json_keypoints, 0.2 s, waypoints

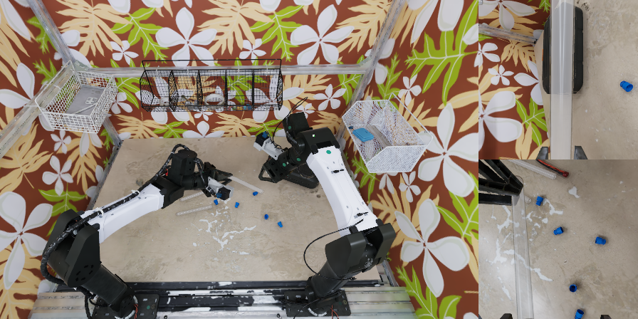R 324 -154 274, 25 48 -84, 73 -67 -16, 53. L 353 -27 212, 38 -82 -43, -47 23 -85, 13. Camera -124 -64 874, 65 0 -76, -2 -100 -1
{"right": {"points": [294.2, -211.4, 375.8, 297.2, -130.0, 280.5, 350.1, -178.6, 268.5]}, "left": {"points": [306.8, 71.4, 263.6, 344.9, -23.0, 197.9, 360.5, -30.5, 226.1]}}

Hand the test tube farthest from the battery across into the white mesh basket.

{"right": {"points": [284.1, -193.0, 367.0, 282.1, -103.7, 278.8, 336.0, -150.7, 260.8]}, "left": {"points": [320.8, 65.5, 282.0, 362.2, -36.9, 233.9, 368.0, -41.3, 252.5]}}
